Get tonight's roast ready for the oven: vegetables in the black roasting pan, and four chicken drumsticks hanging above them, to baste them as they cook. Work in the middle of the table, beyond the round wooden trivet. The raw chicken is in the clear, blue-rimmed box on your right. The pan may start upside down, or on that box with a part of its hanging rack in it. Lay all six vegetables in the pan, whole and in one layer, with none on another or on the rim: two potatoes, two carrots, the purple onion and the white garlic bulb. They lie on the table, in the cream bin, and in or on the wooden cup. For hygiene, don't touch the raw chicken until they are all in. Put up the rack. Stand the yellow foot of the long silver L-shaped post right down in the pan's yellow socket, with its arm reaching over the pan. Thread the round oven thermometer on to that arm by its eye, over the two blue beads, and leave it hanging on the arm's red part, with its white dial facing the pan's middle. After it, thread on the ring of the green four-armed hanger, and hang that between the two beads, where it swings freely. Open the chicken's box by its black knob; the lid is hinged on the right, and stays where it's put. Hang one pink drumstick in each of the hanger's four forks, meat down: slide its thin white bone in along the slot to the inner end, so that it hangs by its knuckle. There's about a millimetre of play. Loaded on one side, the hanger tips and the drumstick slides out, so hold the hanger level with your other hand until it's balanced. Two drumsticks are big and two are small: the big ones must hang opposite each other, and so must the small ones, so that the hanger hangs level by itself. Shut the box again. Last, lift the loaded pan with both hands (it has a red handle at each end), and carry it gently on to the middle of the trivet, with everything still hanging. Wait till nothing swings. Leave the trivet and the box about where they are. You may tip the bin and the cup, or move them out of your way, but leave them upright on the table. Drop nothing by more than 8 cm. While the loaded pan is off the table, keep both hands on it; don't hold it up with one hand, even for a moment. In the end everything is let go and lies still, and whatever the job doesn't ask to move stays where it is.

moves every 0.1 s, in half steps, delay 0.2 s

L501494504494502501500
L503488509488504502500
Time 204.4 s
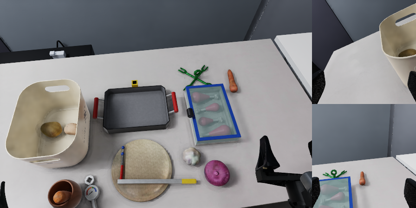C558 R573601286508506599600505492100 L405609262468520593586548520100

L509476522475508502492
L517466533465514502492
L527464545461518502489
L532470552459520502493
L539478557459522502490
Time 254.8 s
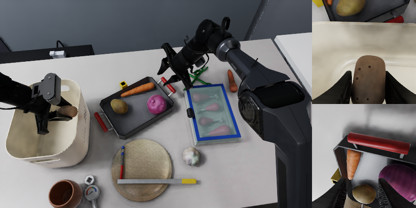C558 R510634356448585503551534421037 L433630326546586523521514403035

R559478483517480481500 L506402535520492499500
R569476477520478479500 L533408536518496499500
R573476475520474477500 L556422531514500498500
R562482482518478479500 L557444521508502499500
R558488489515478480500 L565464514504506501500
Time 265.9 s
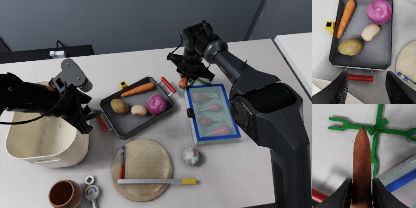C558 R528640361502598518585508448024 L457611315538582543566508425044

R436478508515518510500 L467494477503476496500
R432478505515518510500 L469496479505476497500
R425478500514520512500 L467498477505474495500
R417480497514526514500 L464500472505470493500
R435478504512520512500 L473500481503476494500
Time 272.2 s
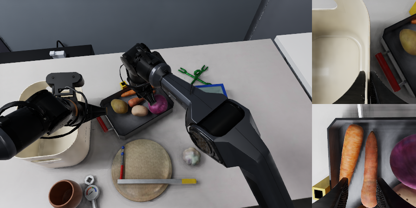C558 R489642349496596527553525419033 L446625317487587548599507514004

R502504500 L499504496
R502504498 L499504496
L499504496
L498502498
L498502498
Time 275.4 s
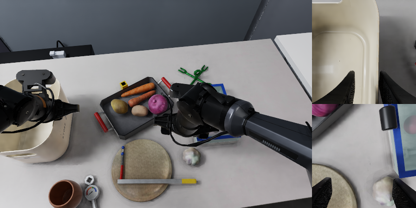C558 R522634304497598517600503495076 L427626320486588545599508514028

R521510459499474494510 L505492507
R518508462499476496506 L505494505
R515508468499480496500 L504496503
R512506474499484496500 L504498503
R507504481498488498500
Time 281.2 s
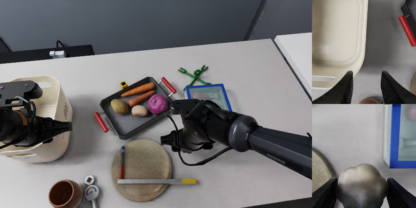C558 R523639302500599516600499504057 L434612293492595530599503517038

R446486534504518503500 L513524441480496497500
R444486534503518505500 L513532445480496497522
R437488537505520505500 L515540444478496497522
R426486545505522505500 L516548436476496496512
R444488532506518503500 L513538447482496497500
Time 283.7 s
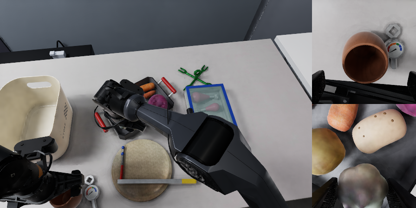C558 R477651323501598520585509448057 L441629265498600497597503523099

R487506504
R489502502504498501500
R490498500
R492496501
R492498499504498501514
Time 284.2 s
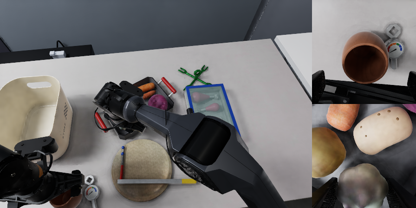C558 R476653324501598521585510448057 L441629265498600497597503523099

R492498499504498501509
R494496499502498500505
R496498497
R496498497
R498498498
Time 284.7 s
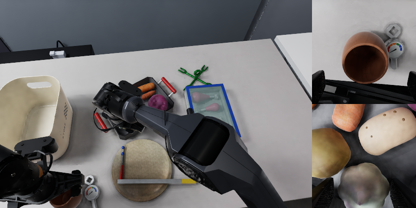C558 R475653324501598522585511449067 L441629265498600497597503523099

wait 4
R500488500 L500512502
R500478498 L499522504
R500462498 L499540508
R498450498 L498546510
R498442500 L498544510
R496450501 L499532508
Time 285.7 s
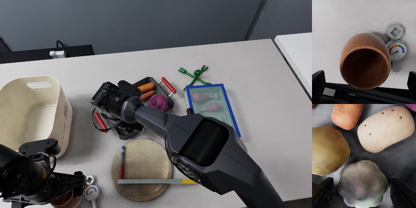C558 R475650324502598521585509449067 L441635265498600496597503523099

R496460501 L499524506
R496468499 L499522506
R498472500 L497520504
R496472499 L497520504
R496474501 L497518504
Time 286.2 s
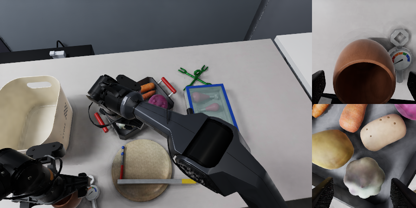C558 R475645324503598521585509449067 L441641265498600497597503523099

R496476501 L497516504
R496480501 L497516504
R496482501 L498512502
R496484501 L498506502
R496484501 L498502502500502500495
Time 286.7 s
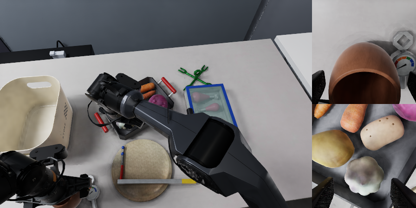C558 R475644324503598521585509449067 L441644266498600497597503523099

R496486501 L498500502500502500495
R498490502 L498500502500502500490
R500496502 L498500502500500500490
L500500502500500500490
L500500502500500500490
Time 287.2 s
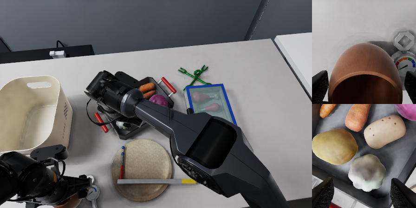C558 R475641324501598522586511449067 L441644266498600497597503523087

L500498502500500500490
L500498502502500498490
L502498502502500498490
L502498502500500500490
L500498502500500500495
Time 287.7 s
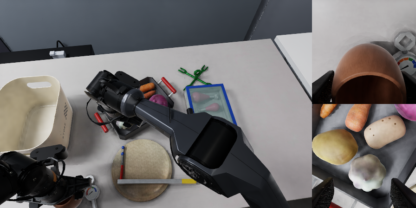C558 R475641324501598522586511449067 L441645266498600496597503522075

L500498502500500500495
L502498502500500500495
L502500500500500500505
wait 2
R508494501500494502500 L496494501
R514486502499488504500 L492488501
R528472504499476506500 L474486496
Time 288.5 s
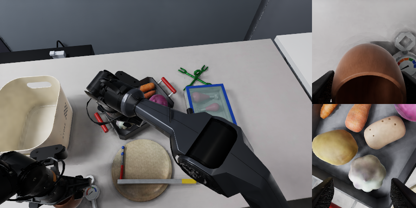C558 R475641324501598522586511450067 L441645266498600497597503522075

R538460506500464510500 L459486493
R546452503504456513500 L443490487
R550448502506452513500 L436496480
R555450501510452514500 L437502478
R557452497512454514500 L439504478
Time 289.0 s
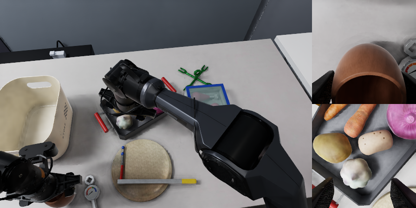C558 R483634324492598520593514467067 L434643267499600499597501523075

R560454493518454513500 L456508481
R562454492520456513500 L472512483
R565458488524458512500 L488508488
R567460488529458511500 L495504491
R569464485533462507495 L499502496502502500517
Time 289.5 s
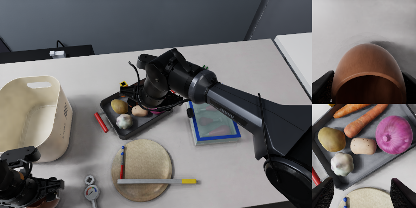C558 R497623323477594523597524499067 L424644264499600496597502523075

R572468483536464504495 L499502496502500500517
R548480490526476502500 L499502496502500500511
R549484488528478500500 L499502494
R559484485533478499500 L499500496
R547490487527482498500
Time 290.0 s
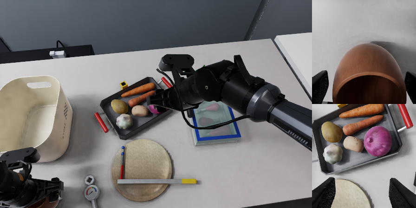C558 R511616320466588534593525527063 L424644264499600496597502523091

R551490488529484497500
R553492484529486495500
R551496486527488494500
R545498487525490494500
R540500490523492494500
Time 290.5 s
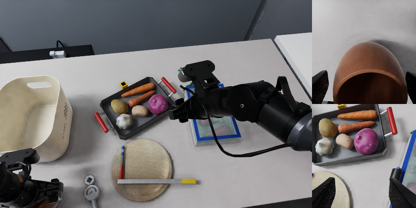C558 R523613315463581546588516544063 L424644263499600497597502523092

R536500490521494493500
R532502493519496493500
R525502494515496494500
R519502497511498496500
R517502497511500498500
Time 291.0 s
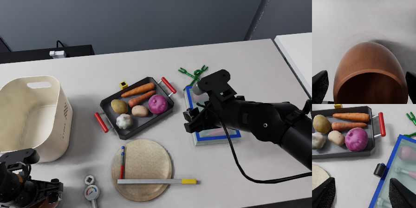C558 R530613313464576554586506550063 L424644263499600497597502523092

R517502497511500498500
R519504497511500496500
R519504497511500496500
R514504498509500497500
R510502500
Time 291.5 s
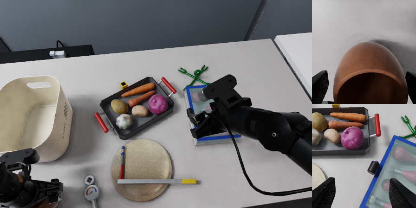C558 R533613311465574557585500552063 L424644263499600497597502523092

R506502503
R504502503
R504504503
R504504503
hold
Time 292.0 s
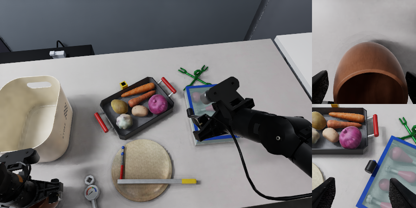C558 R534613311465573558585499553063 L424644263499600497597502523092

hold
hold
hold
hold
L500484500
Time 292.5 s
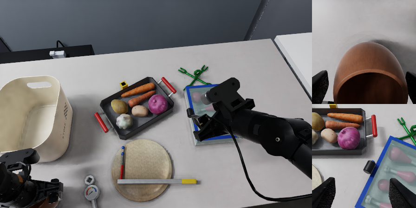C558 R534613311465573559585499552063 L424644263499600497597502523092

L500466500
L506436499498496498495
L511414498499494496495
L529416497500480488490
L549426496499468480490
L567446499498458475490
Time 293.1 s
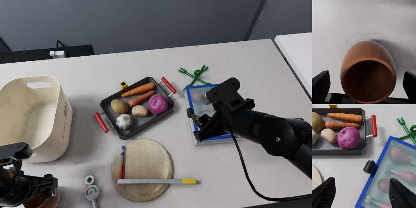C558 R534613311465573559585499552063 L424633265499600500597500525084

L575458502496456473490
L582476505490454474490
L588490506486456475490
L594504509480456474490
L595514511478456476490
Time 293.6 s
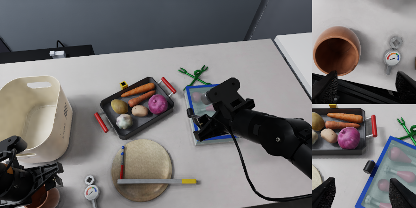C558 R534613311465573559585499552063 L438626265514599501585487552065

L597518514478456476490
L598518518479454476490
L598516520479454476494
L598516520479454476500
L598516520480456474500
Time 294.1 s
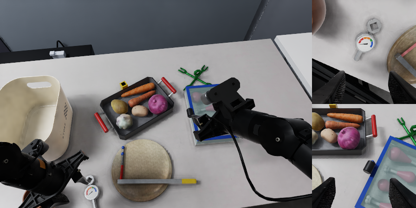C558 R534613311465573559585499552063 L455630267528596494564486576049

L598518520478456474500
L600518520478456476500
L600516520478456476500
L598516518479456476500
L591514517479458478500
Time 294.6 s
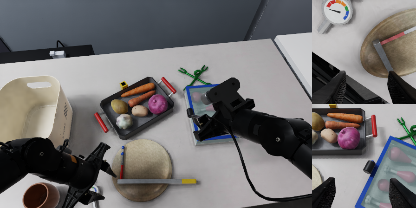C558 R534613311465573559585499552063 L473634270544590492537490592049

L569510513484468483500
L559508513486472486500
L553508511488476488500
L549508510488478488500
L543506507489482490500
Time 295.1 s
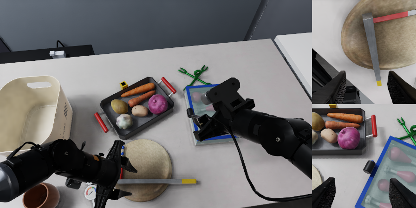C558 R534613311465573559585499552063 L486637272554584495516496599049

L538504506491486491500
L530502505493488493500
L528502504493490493500
L528504504493490493500
L530504505491490492500
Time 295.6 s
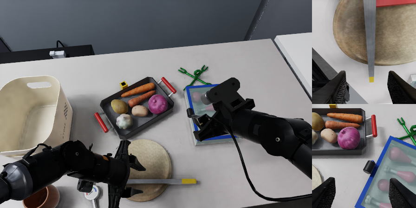C558 R534613311465573559585499552063 L491638273558582497507499600049

L530504505493490495500
L524502504495492495500
L518500503494494497500
L512500502494496497500
L510502500
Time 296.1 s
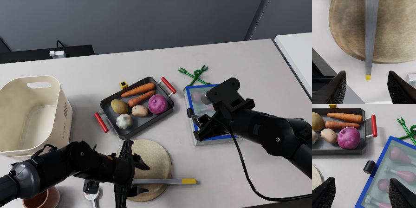C558 R534613311465573559585499552063 L494639274560580498502501600049

L510502500
L510502500
L508500499
L506500499
hold
